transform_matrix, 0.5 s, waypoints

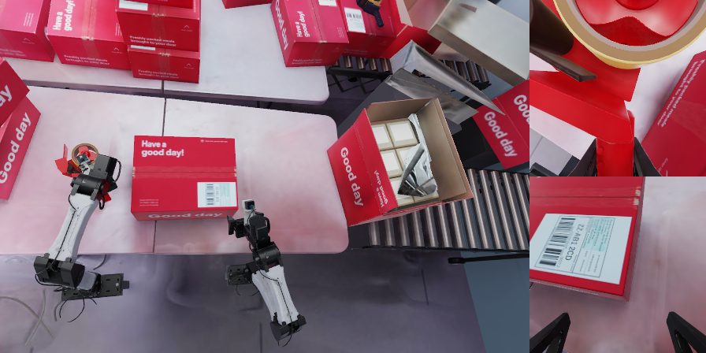R 220 -243 201, 70 24 -68, 19 -97 -14, 95. L 345 269 215, 30 24 -92, 49 -87 -7, 30. Camera -9 -23 1415, 29 -25 -92, -8 -97 24
right matrix: 0.691 0.193 0.696 0.220 0.032 -0.971 0.238 -0.243 0.722 -0.142 -0.677 0.201; gripper: 0.095
left matrix: 0.819 0.488 0.302 0.345 0.431 -0.870 0.240 0.269 0.380 -0.066 -0.923 0.215; gripper: 0.030

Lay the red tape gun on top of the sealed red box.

right matrix: 0.529 0.436 0.728 0.297 0.076 -0.879 0.471 -0.248 0.845 -0.194 -0.498 0.193
left matrix: 0.825 0.232 0.515 0.348 0.194 -0.973 0.127 0.217 0.530 -0.005 -0.848 0.281; gripper: 0.000
